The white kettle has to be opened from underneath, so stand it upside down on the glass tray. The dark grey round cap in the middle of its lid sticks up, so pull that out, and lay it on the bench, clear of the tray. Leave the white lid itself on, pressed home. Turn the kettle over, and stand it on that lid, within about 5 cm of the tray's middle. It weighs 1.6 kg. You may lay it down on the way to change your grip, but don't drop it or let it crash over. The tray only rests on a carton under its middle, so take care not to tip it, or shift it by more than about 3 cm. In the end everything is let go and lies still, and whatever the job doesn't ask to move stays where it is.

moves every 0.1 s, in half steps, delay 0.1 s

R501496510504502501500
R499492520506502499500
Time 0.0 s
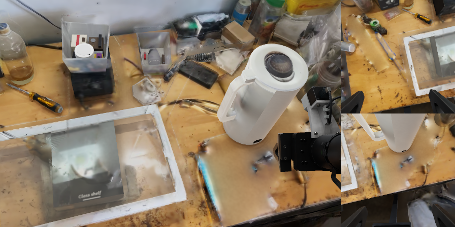C558 R581653325498590544600500505092 L402649315495587549600503505092

R500480546514504498500
R500468571522508499500
R498456591530510500500
R498448601535512499500
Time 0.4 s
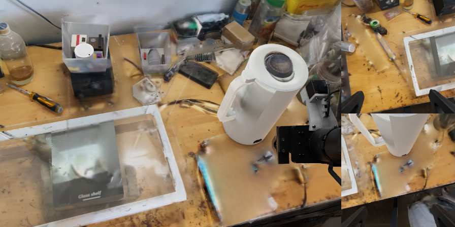C558 R581652332499587549600499503092 L402649315495587549600503505092

R500448591535512499500
R499450593534510501500
R499452597534510501500
R497454593532510500500
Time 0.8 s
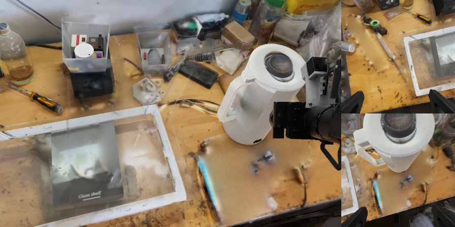C558 R580647345501581559600499499092 L402649315495587549600503505092

R497458596532510500500
R497460594530508502500
R500460591530508502500
R500464571524506501500
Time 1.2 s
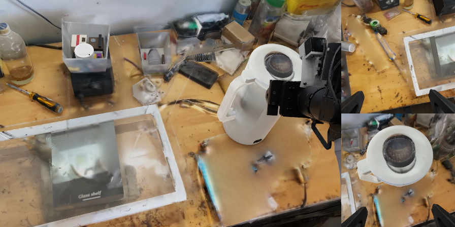C558 R580646357502575566600500497092 L402649315495587549600503505092

R498468560522506501500
R499468554520504499500
R497470552520504499500
R499474548518504500500
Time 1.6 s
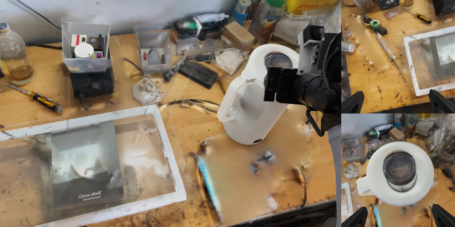C558 R579645364503572570600500496092 L402649315495587549600503505092

R498474544516504500500
R499472540516504500500
R499474538516502500500
R499474534514502500500
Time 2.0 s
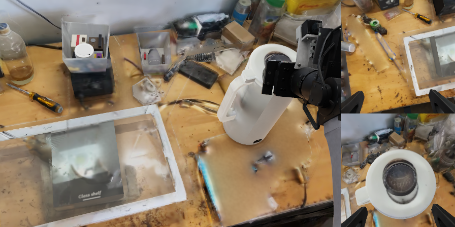C558 R579646368504570572600500495092 L402649315495587549600503505092

R499476536514502500500
R498478532512502500500
R498478526512502500500
R497474520512502500500
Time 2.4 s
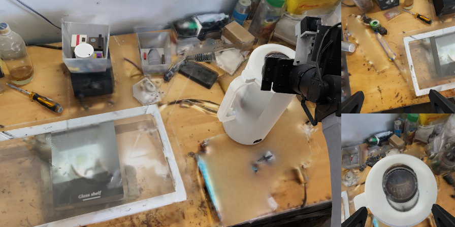C558 R580646370504569572600500495092 L402649315495587549600503505092

R498472518512502502500
R498474518512502502500
R498474516510502501500
R498478514510502499500
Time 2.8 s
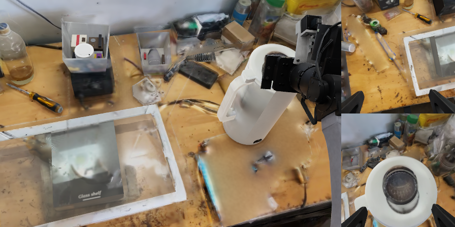C558 R580644371504567574600500494092 L402649315495587549600503505092

R499488510506502501500
R499496506
hold
hold
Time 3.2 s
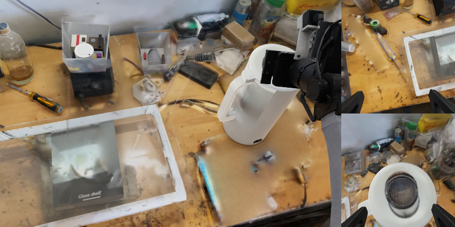C558 R579642372504565576600501494092 L402649315495587549600503505092

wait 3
R502506502
R503510506
R506520517
R509530525
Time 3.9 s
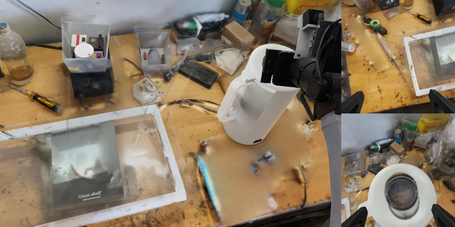C558 R579643374505565576600501494092 L402649315495587549600503505092

R509530521
R507532519
R506532515
R506536513
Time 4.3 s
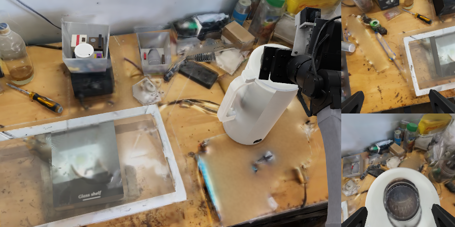C558 R580644377505563577600501493092 L402649315495587549600503505092

R507538511
R505538509494498499495
R505536507494498499495
R505538507
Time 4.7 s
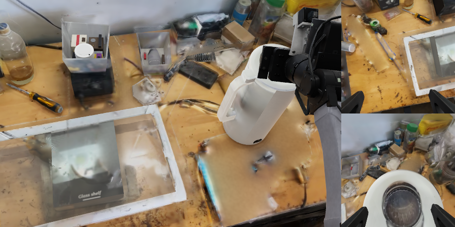C558 R580647379505563577600501493088 L402649315495587549600503505092

R505538505
R505538505
R506532501
R504528501
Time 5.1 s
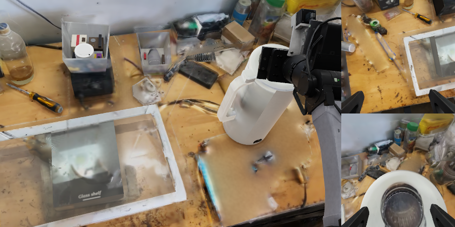C558 R580648380505564577600501493088 L402649315495587549600503505092

R504526499
R505526497
R505526497
R505528497
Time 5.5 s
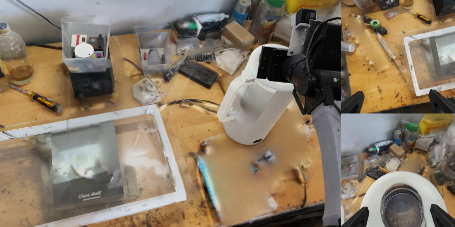C558 R580649380505563577600501493088 L402649315495587549600503505092

R505522497
R504512499
R504504499
R504502499
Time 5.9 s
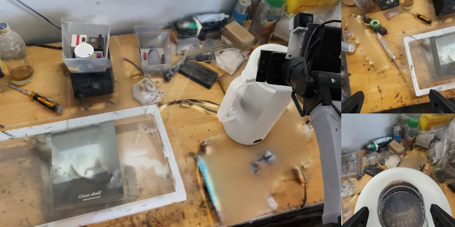C558 R580651380505565576600500493088 L402649315495587549600503505092

hold
hold
hold
hold
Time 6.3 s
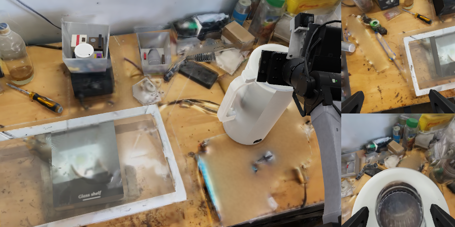C558 R581651380505565576600500493088 L402649315495587549600503505092

R498502498500500500460
R498502498500500500460
R498502498500500500460
R496502497500500502460
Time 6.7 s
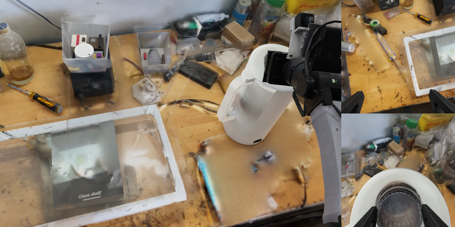C558 R581651380505565576600500493063 L402649315495587549600503505092

R498502498500500502460
R498502498500500500460
R498502498
R498502498
R498502498
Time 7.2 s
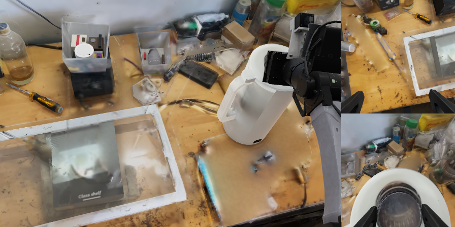C558 R581651380505565576600500493063 L402649315495587549600503505092

R498502498
R498502498
hold
hold
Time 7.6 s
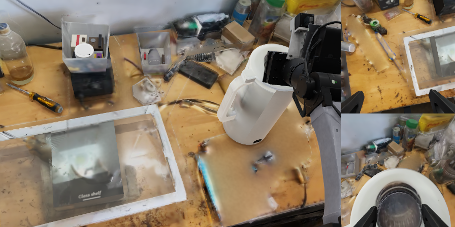C558 R581651380505564576600500493063 L402649315495587549600503505092

R498502498
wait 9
R500492500502500500490
R500482502506500501490
R499468506510500499490
R499456508516500500490
R500440512522500499490
R502424514526500500490
R502406518535500499490
R499386520541500498490
R501388520541500498490
R501388520541500498490
R502388518541500498490
R501388520541500498490
R501388520541500498490
R501392520538500499490
R502412518531500498490
R501458508514500500490
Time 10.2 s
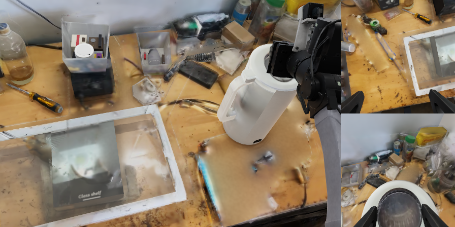C558 R581637382506550587600500493063 L402649315495587549600503505092

R499504504
R500528502492500501490
R498532502490500501490
R498530502492500501490
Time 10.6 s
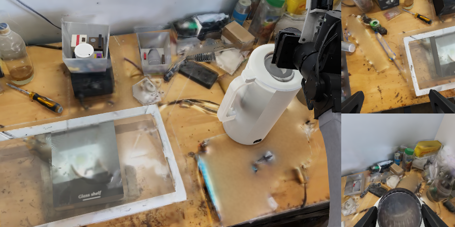C558 R581634383506546588600500493063 L402649315495587549600503505092

R500530502492500501490
R502530500492500501490
R500528502492500501490
R500524502492500501490
R498518502
R500516502
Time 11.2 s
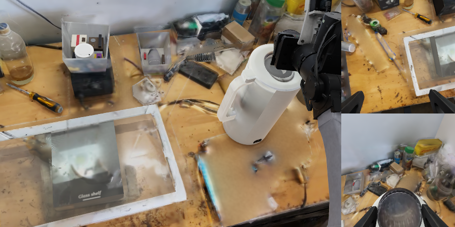C558 R581635383506548587600500493063 L402649315495587549600503505092

R500512500
R500504500
hold
R500496500
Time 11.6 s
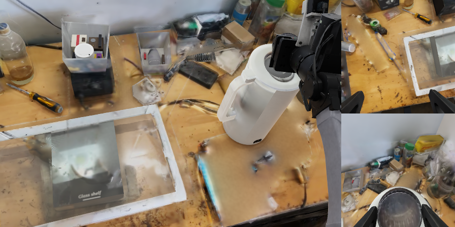C558 R581638383506550586600500493063 L402649315495587549600503505092

R502494500
R502494500
R500494500
R495492489502502502490
R491492479499506506490
R480490453496512512490
R468486425492518515490
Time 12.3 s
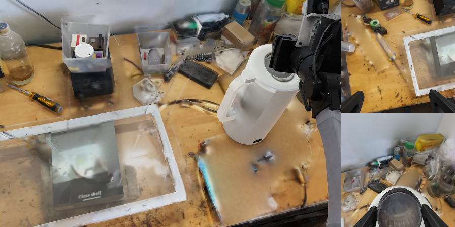C558 R580639382506552585600502492063 L402649315495587549600503505092

R470480423494518513490
R478474408496524512490
R487480403494528513490
R486492395490530515490
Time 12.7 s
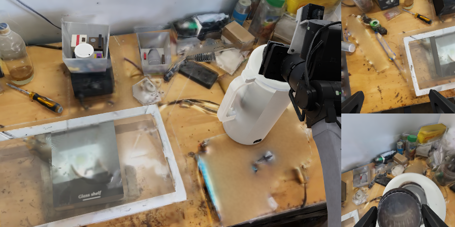C558 R574637372507556583598509485063 L402649315495587549600503505092

R489502391490530513490
R493514388490532511490
R499520391490532511490
R505532402491530507490
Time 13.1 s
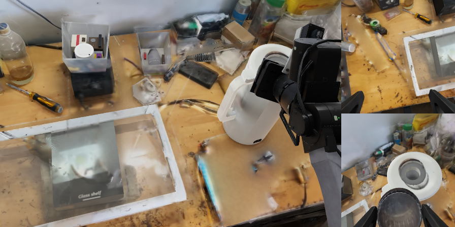C558 R569638357511561578596515475063 L402649315495587549600503505092

R511544409491528505490
R513550419492524503490
R515560437494518499490
R514566454496512497490
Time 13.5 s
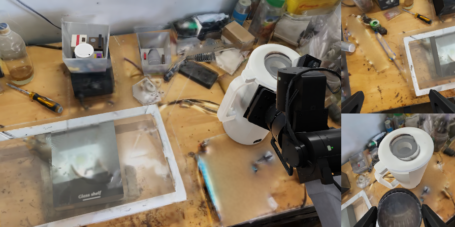C558 R568647346516566573593516466063 L402649315495587549600503505092

R513568465499508496490
R510562485505502495490
R510558499509496495490
R509558505511494493490
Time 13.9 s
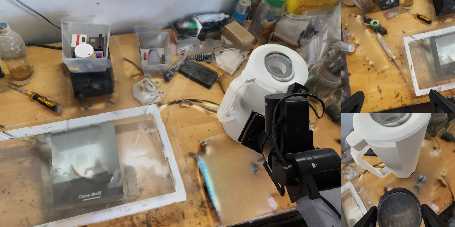C558 R569663341517572567592512464063 L402649315495587549600503505092

R509558511513486494490
R510558516513482494490
R510556517515480494490
R503528519515482494490
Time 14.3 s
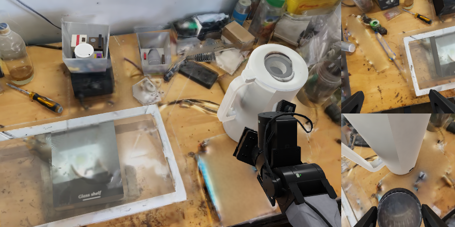C558 R570678341515573566595509469063 L402649315495587549600503505092

R502528516517480492490
R504534517519476493490
R509558509516474490490
R507536509515478492490
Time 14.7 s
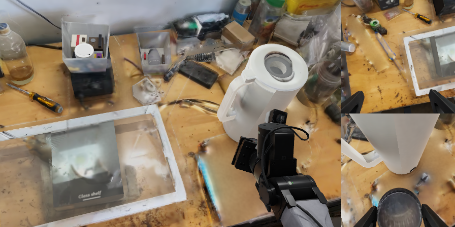C558 R571687341512572568597507476063 L402649315495587549600503505092

R504530513519476493490
R504534515521474491490
R507556505518472488490
R505564505516474488490
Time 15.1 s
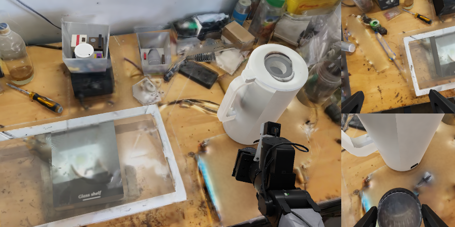C558 R573700340507571570599504486063 L402649315495587549600503505092

R503560510517476490490
R500552514517480492490
R500522516519486495490
R499510520519490495490
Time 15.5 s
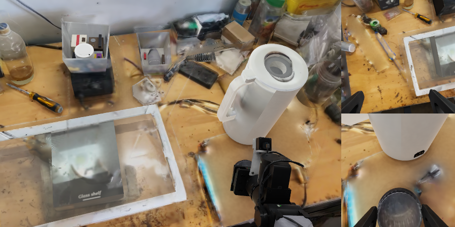C558 R573713338503571570600501495063 L402649315495587549600503505092

R500508518519492497490
R501520510512494498490
R501524504510496497490
R501510506510496497490
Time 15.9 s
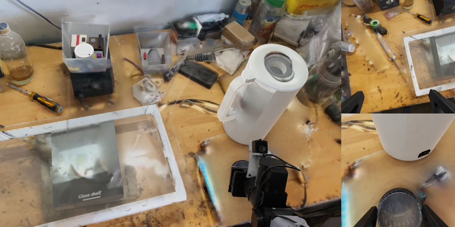C558 R573717340502569573600501497063 L402649315495587549600503505092

R503504506510496497490
R503504506510496497490
R502510502508498497490
R502514498506498497490
